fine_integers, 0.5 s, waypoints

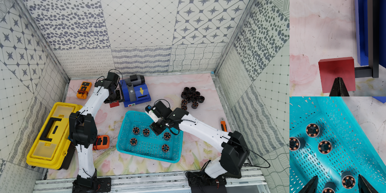R 264 -58 144, 28 25 -92, 66 -75 0, 63. L 467 198 115, 29 5 -96, 13 -99 -1, 2. Camera -108 22 995, 56 -2 -83, -6 -100 -1
26368,-5769,14367,-27607,-10426,-5435,6329,46675,19782,11531,-30716,-2032,-4643,211

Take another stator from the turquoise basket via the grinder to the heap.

27003,72,7980,-27165,-11371,-5746,6346,46672,19783,11535,-30712,-2035,-4648,192
